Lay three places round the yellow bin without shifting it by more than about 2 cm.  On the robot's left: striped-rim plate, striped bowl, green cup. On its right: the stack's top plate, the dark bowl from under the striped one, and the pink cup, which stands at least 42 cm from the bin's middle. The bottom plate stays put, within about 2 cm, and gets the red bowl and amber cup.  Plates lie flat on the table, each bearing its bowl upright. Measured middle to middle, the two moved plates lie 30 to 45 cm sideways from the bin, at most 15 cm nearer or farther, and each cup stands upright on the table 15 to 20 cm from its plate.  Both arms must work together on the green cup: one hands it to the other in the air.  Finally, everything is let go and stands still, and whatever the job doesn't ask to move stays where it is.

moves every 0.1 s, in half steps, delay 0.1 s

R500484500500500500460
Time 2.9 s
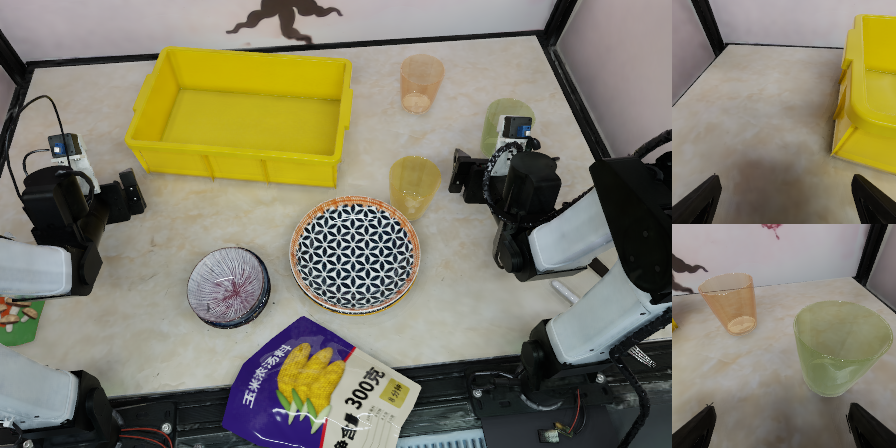C560 R568661378496532595600507502093 L407661366479541589597501522093

R500468500500500500460
R479438488488490499460
R458416478474482498477
R425432460454470496486
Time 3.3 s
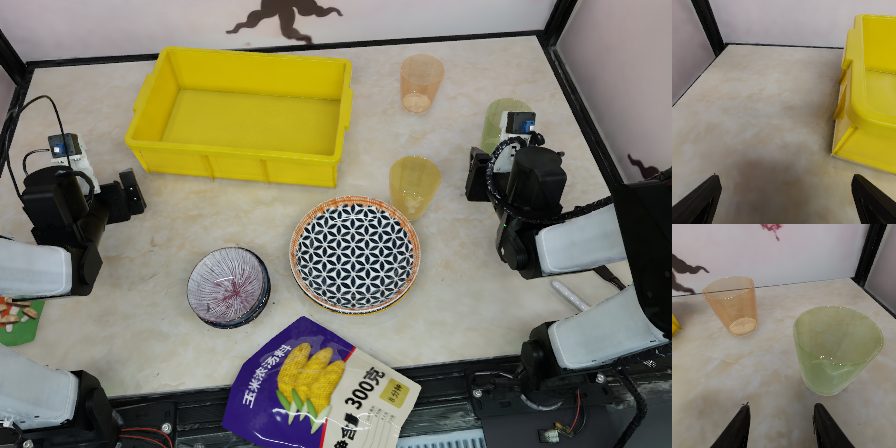C560 R567655376496533594600507502039 L407661366479541589597501522093

R399478437433460490500
R404548424417460487500
R424578420415466483500
R454568430433476486500
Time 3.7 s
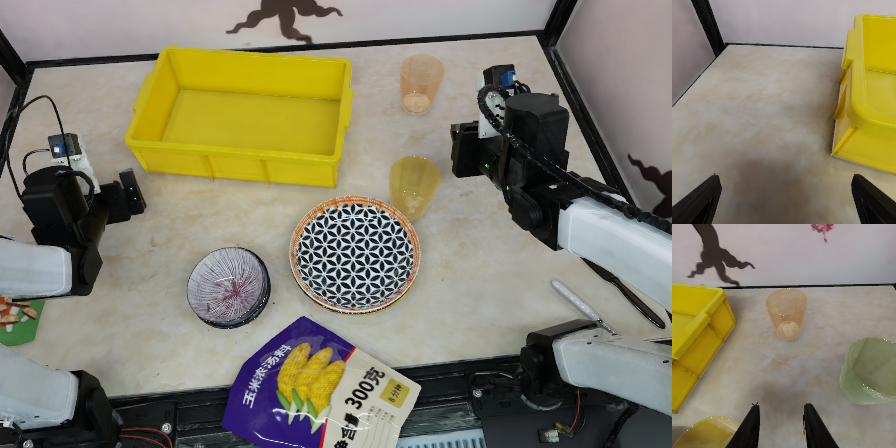C560 R552642372479550584598507520031 L407661366479541589597501522093

R468544447451482490500
R483522466470490494500
R490508481484494497500
R493498491492496499500
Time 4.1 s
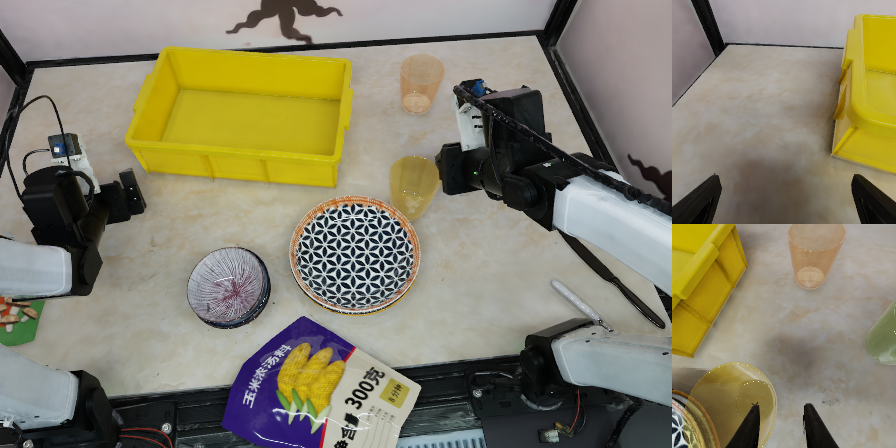C560 R548649365476569568596507526031 L407661366479541589597501522093

R492492497
R492488501
R492486505
R492486505
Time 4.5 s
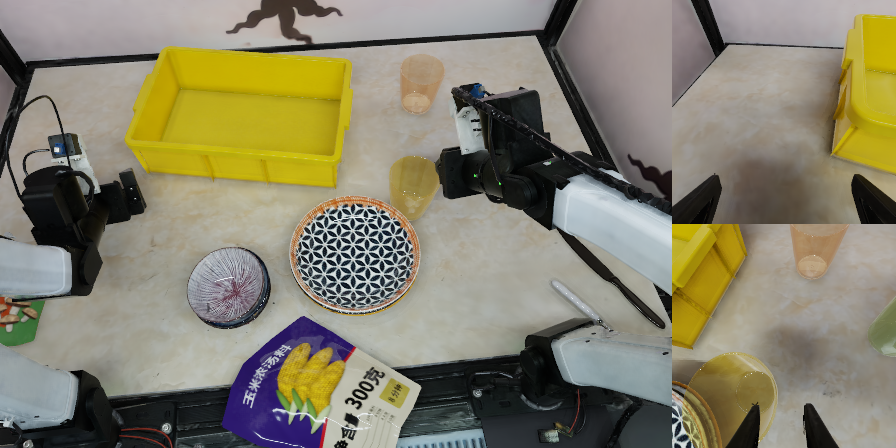C560 R548650364476572566596507526031 L407661366479541589597501522093

R494492503
R496498500
hold
hold
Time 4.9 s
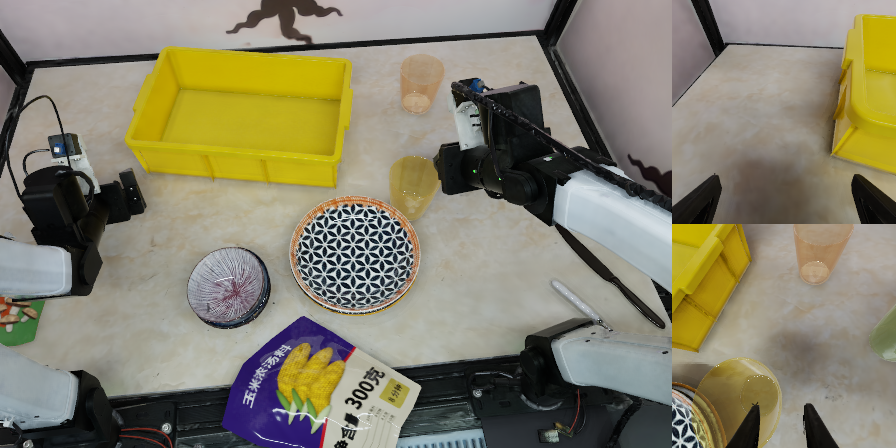C560 R547649364475571566596508527031 L407661366479541589597501522093

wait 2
R495512508
R493524513
R490534521
R490536525
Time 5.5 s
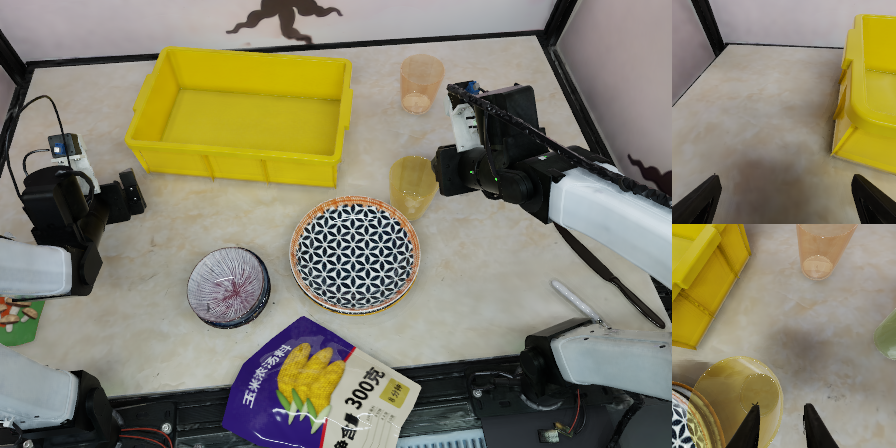C560 R546651365475573564596508528031 L407661366479541589597501522093

R490532523506500502500
R493530517506502502500
R495524514506502502500
R497518512
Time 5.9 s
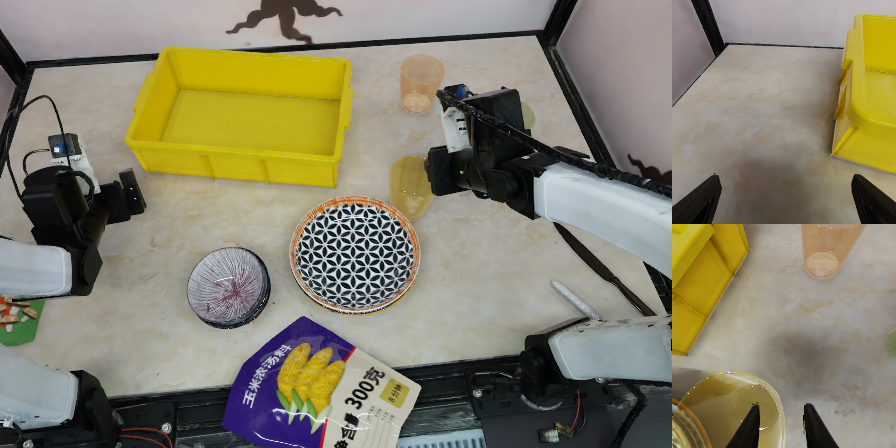C560 R544656368475573564596508528031 L407661366479541589597501522093

R499516508
R501518506
R502516502
R504516498
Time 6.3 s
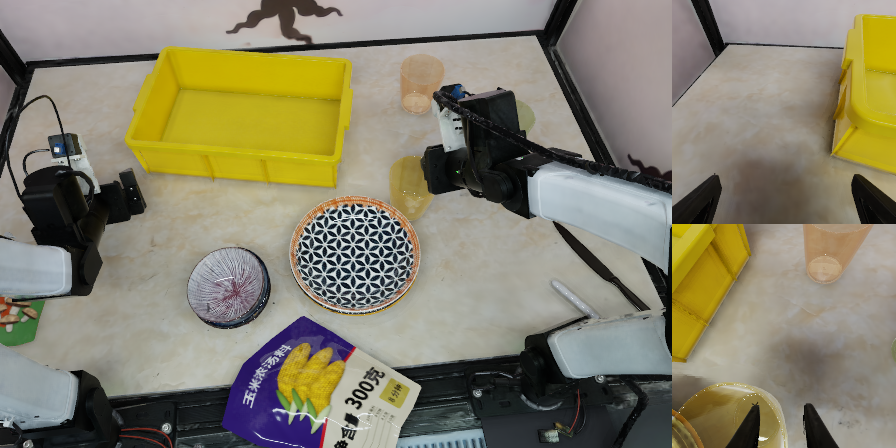C560 R544656370474571565595508529031 L407661366479541589597501522093

R504512496
R504512494
R504512494
R504512494
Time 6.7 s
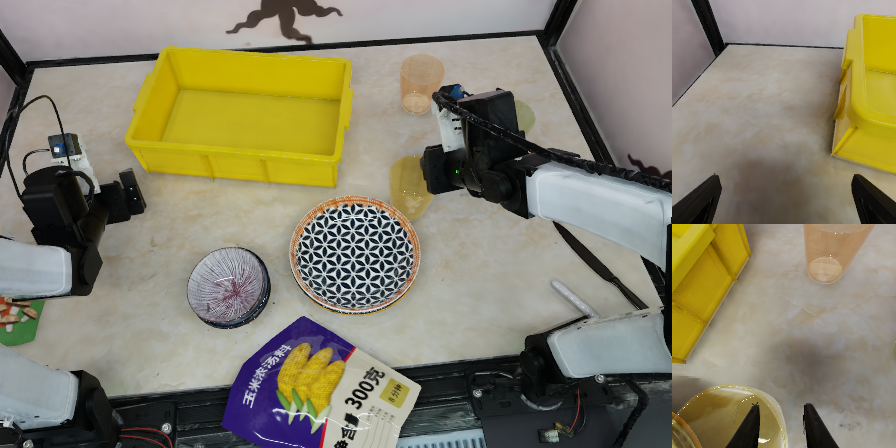C560 R543657370474571565595508529031 L407661366479541589597501522093

R504510496
hold
hold
hold
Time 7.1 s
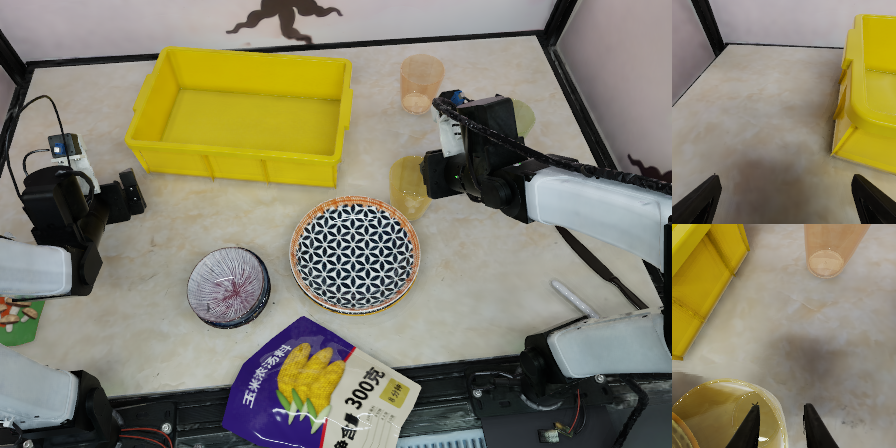C560 R544658369474571565596509528031 L407661366479541589597501522093

hold
hold
hold
R502500500500500498469
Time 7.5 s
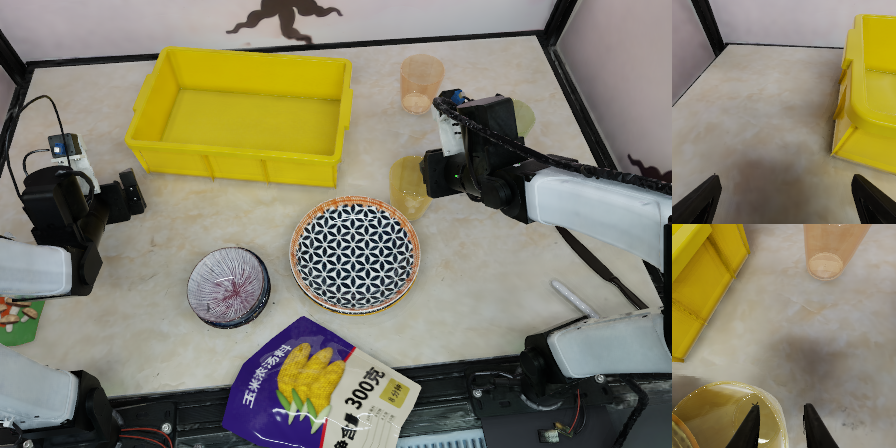C560 R544658369474571566596509528031 L407661366479541589597501522093

R502500500500500498470
R502500500500500498489
R502500498500500498493
R500500498500500498493
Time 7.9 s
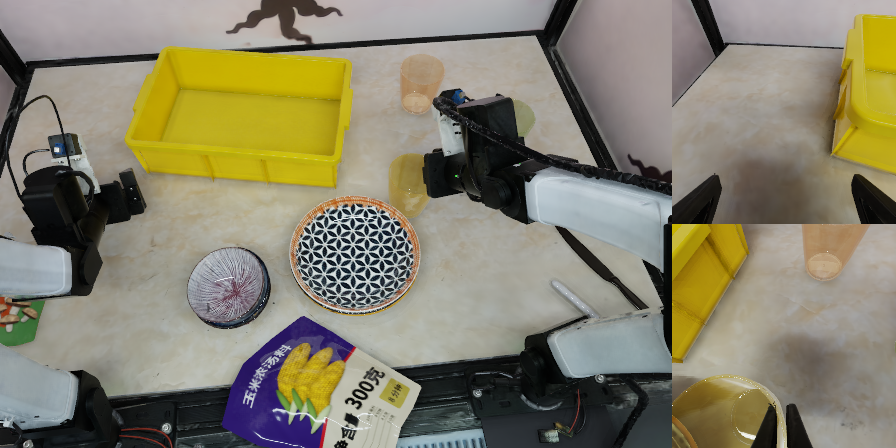C560 R544658369475571566596508528008 L407661366479541589597501522093

R500500498500498500493
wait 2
R500484498
R502468498
R529456484500496500493
R556442477502492500493
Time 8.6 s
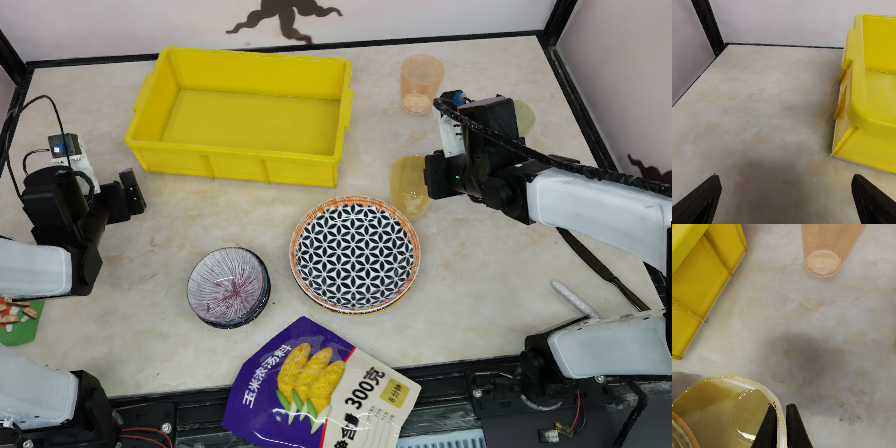C560 R545658368475572565596508528008 L407661366479541589597501522093

R584448451504486500493
R597468424502478500493
R568496385496472500493
R534518358490466499493
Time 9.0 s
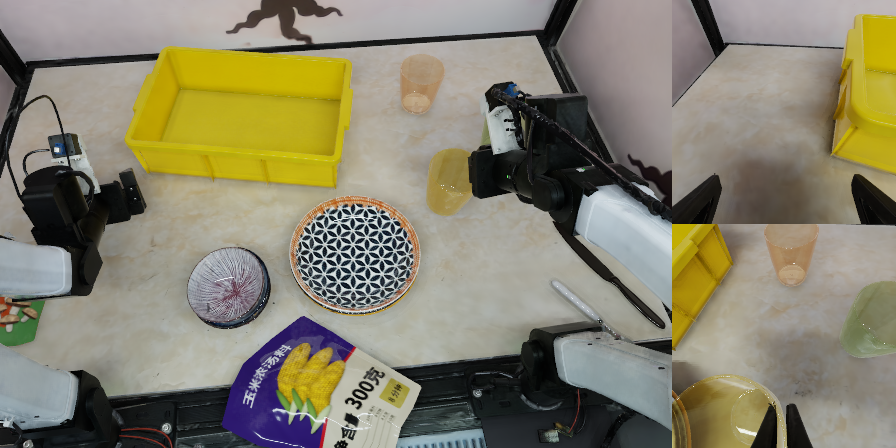C560 R561649362476568570596507527008 L407661366479541589597501522093

R492522359488464501493
R474520371488466503493
R474532408486474503493
R479546434486480505493
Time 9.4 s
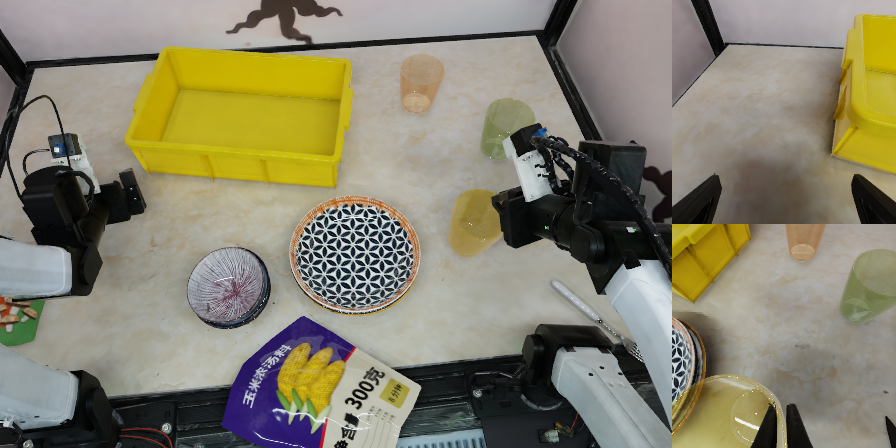C560 R564648344469567568592504538008 L407661366479541589597501522093

R485550461486488505493
R490542475490492505493
R489522489496494504493
R490514495500494504493
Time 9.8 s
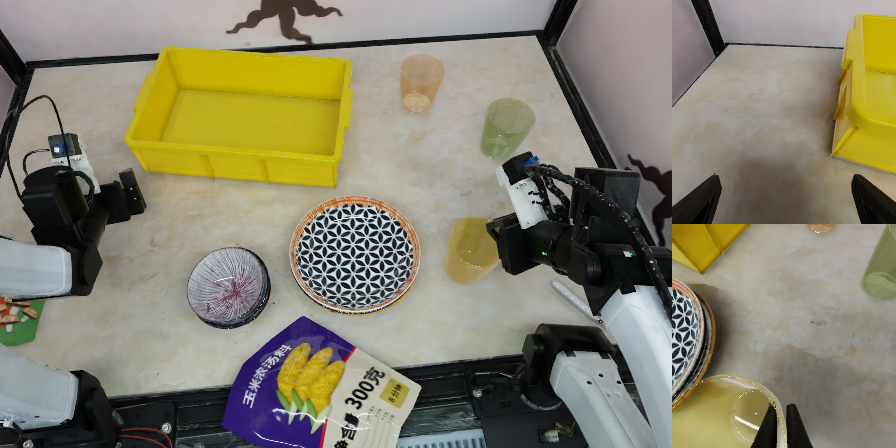C560 R562656337466571562591506542008 L407661366479541589597501522093

R492506499502494504493
R494504503502496504493
R492498503504494504493
R492496503504496504493
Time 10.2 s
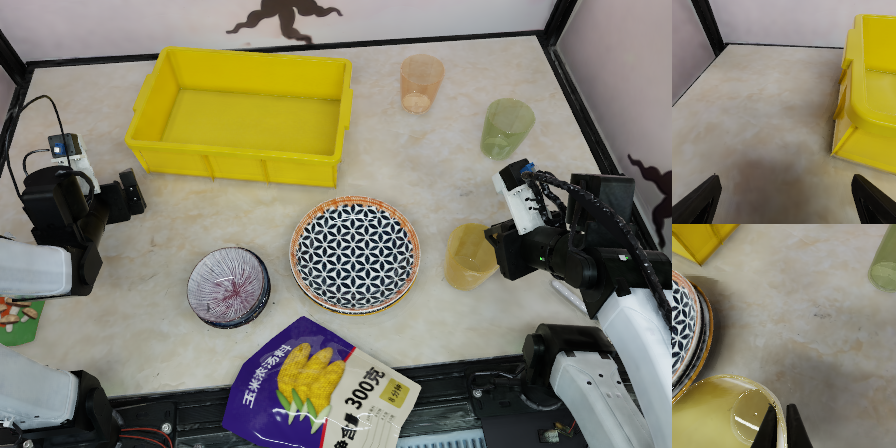C560 R562658337466572561590507542008 L407661366479541589597501522093

R492496503502496504493
R492494503502496504493
R494494503502496504493
R494494503502496504493
R494494503502496504493
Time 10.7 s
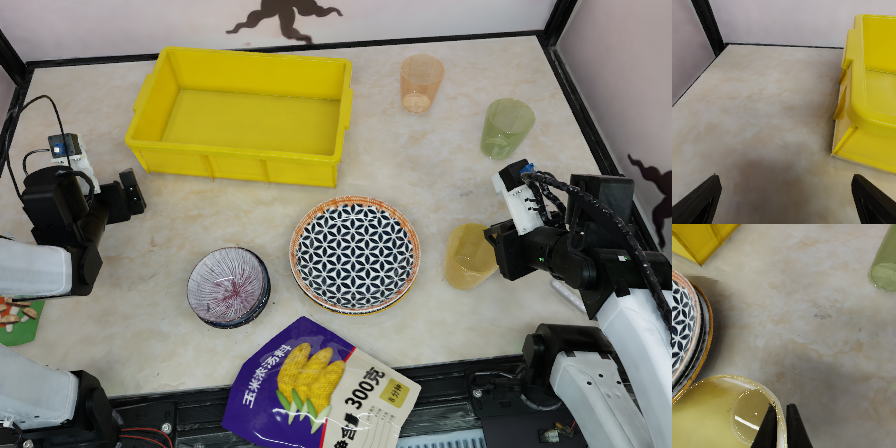C560 R562658337466571561590507543008 L407661366479541589597501522093

R494494501
R498496502
R500496502
R500496502
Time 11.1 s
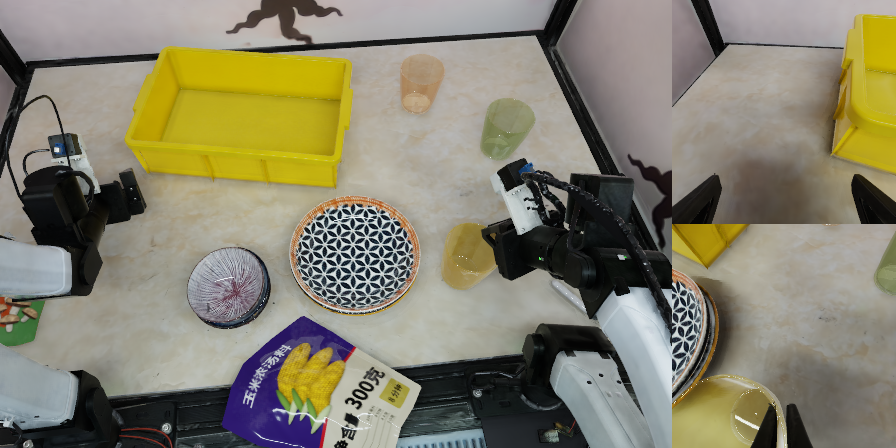C560 R561658337464570561589508544008 L407661366479541589597501522093

hold
hold
R500498502500500500523
R500498502500500500523
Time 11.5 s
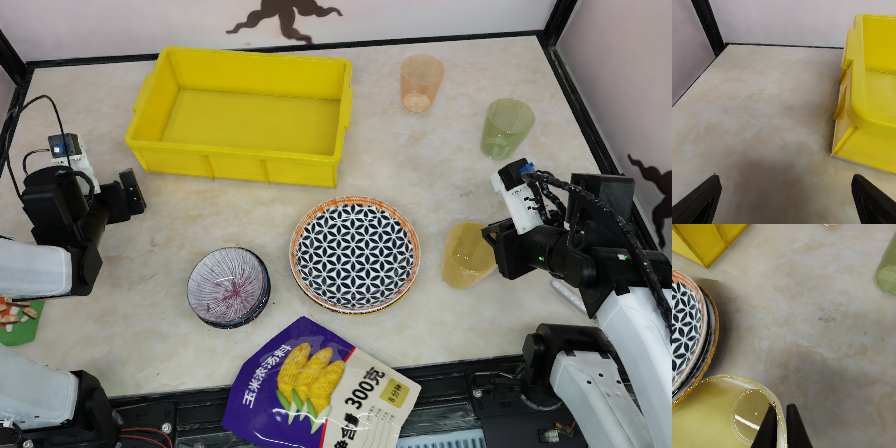C560 R561658337463570561589508544010 L407661366479541589597501522093

R500498500500500500518
hold
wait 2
R502478496
R504460494
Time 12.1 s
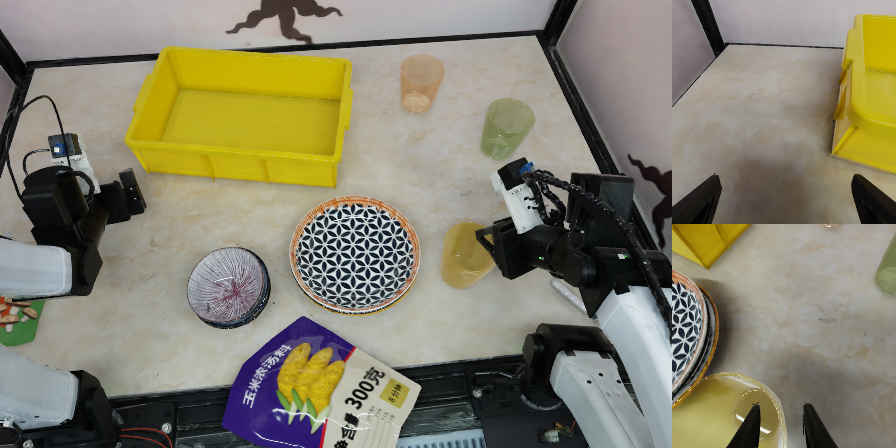C560 R561657337463570561589508544030 L407661366479541589597501522093

R511432493
R515420487
R531450533494500500500
R544488580488496501500
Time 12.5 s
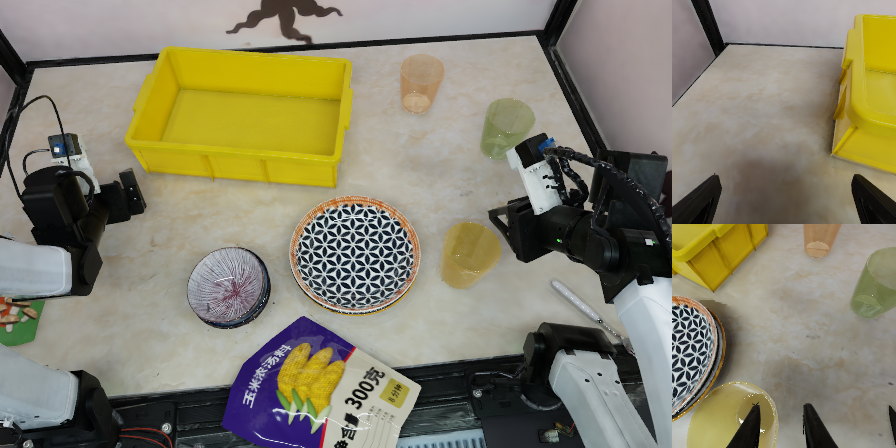C560 R564644339465567566590505543030 L407661366479541589597501522093

R556522621486496501500
R562516644494494500500
R563492658510494497500
R565474666518494496500
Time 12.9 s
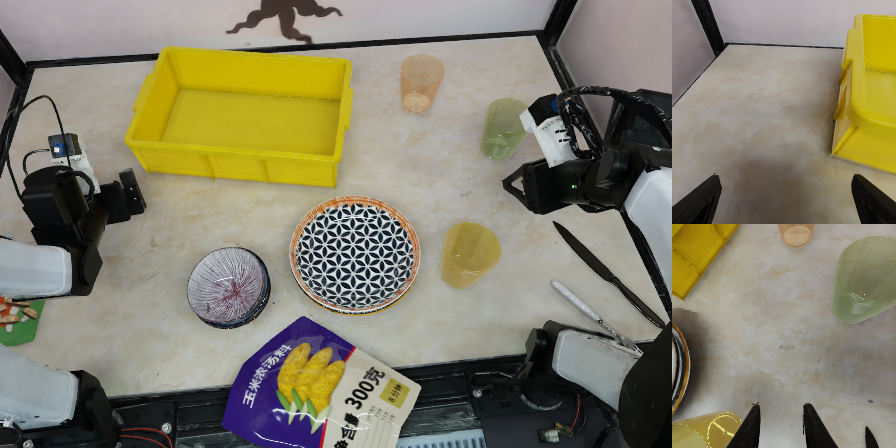C560 R573648357464575555590514541030 L407661366479541589597501522093

R563482662516494495500
R562500652510496497500
R554510623506496499500
R544512600
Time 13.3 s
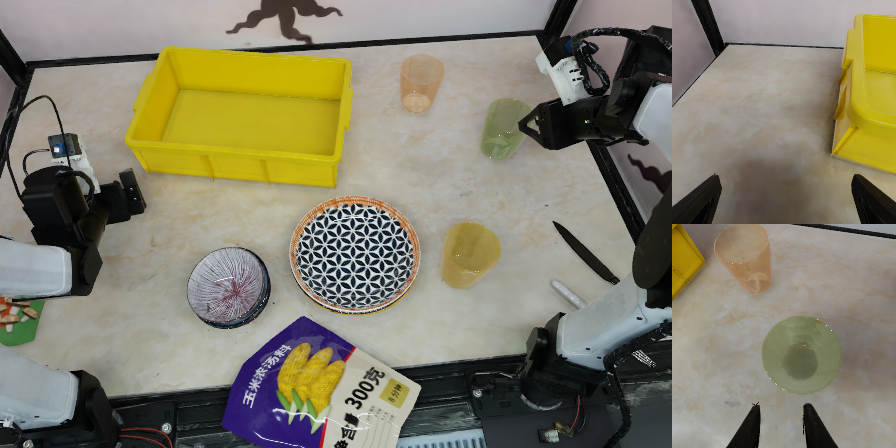C560 R584647384464572559590509543030 L407661366479541589597501522093

R532510569
R522510550
R512510523
R505508506
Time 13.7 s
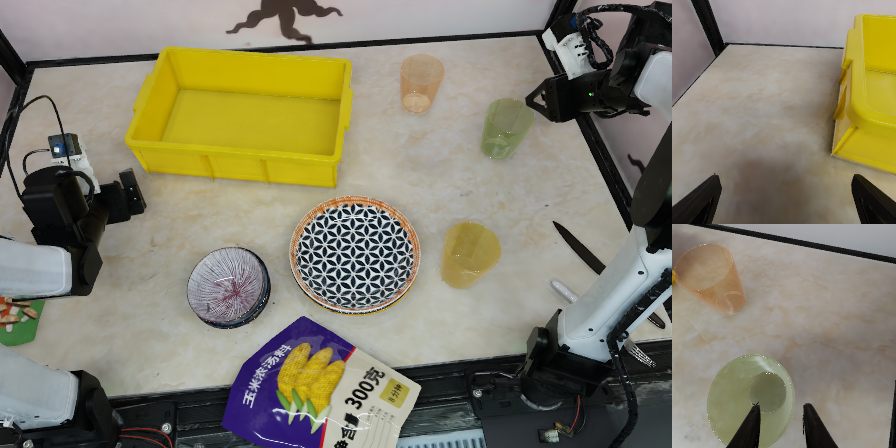C560 R589648397465571561590507544030 L407661366479541589597501522093

R502508496
R500508496
R500508496
R500508496
R500508496
R500508496
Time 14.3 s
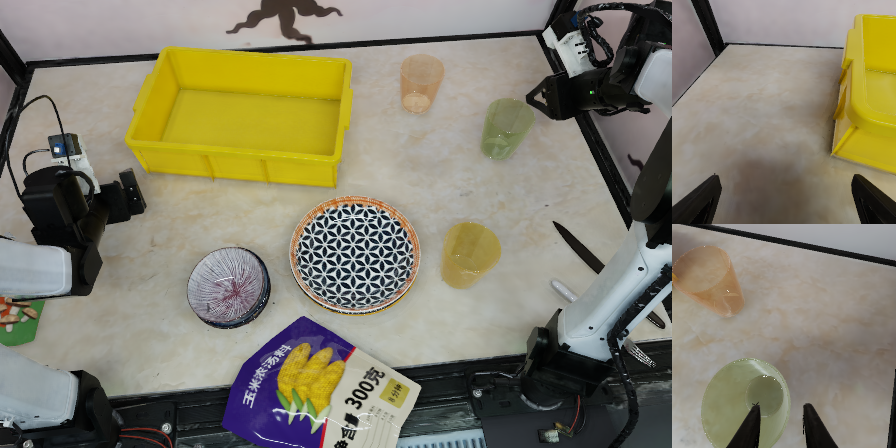C560 R590648398464571561589508544030 L407661366479541589597501522093

R500506496
R498504496
R498502496
R498502496
hold
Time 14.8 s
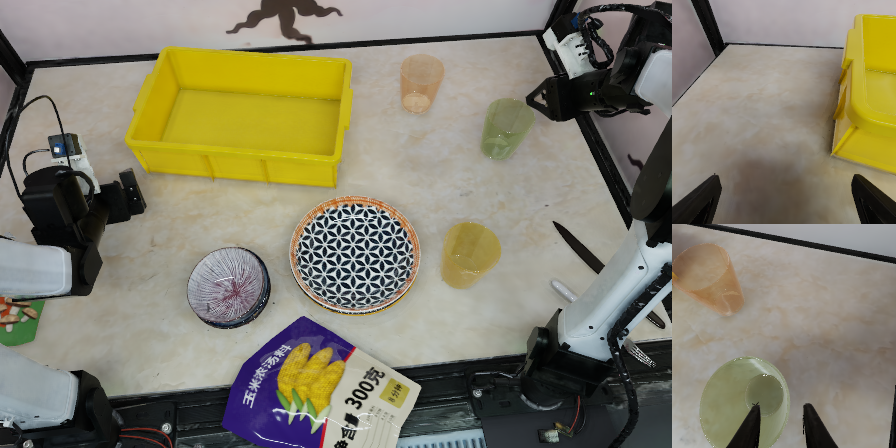C560 R590648398464571560589508544030 L407661366479541589597501522093

hold
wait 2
R497512508
R495524516
R494536522
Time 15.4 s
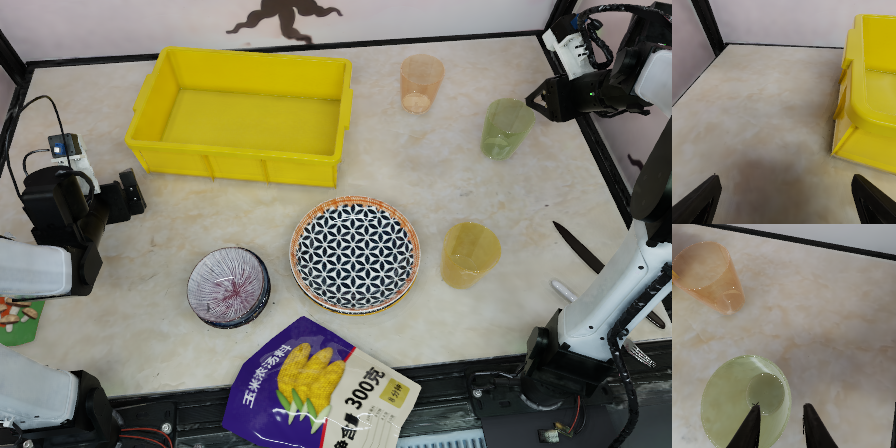C560 R590649397463572559589509544030 L407661366479541589597501522093

R494542528
R492536527
R490528525
R490522519
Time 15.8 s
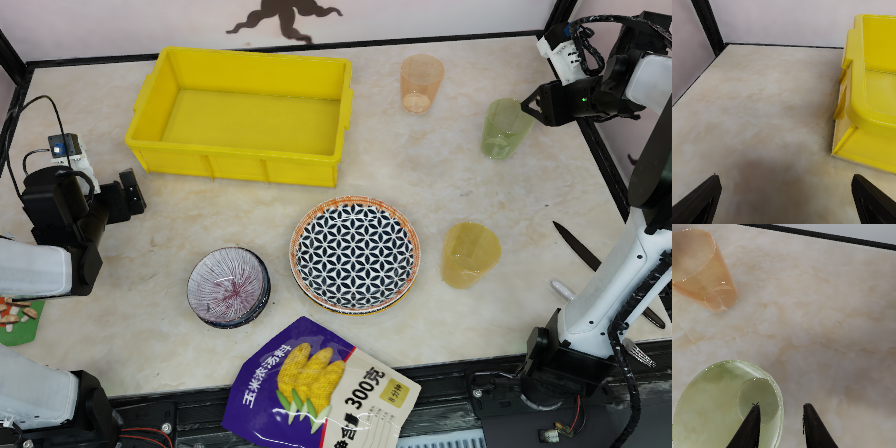C560 R590655400463572559589510545030 L407661366479542589597501522093

R493520515
R493518513
R493520511
R495518508
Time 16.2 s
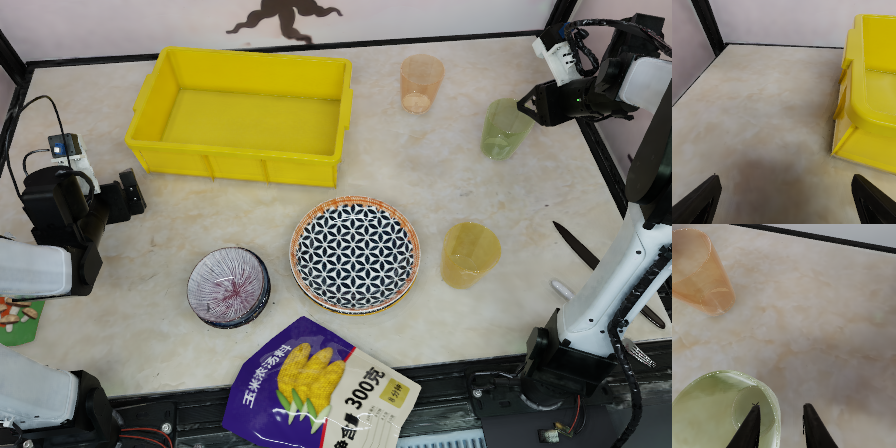C560 R589656402463571560589509545030 L407661366479542589597501522093

R496514506
R496512504
R496510504
R496512504
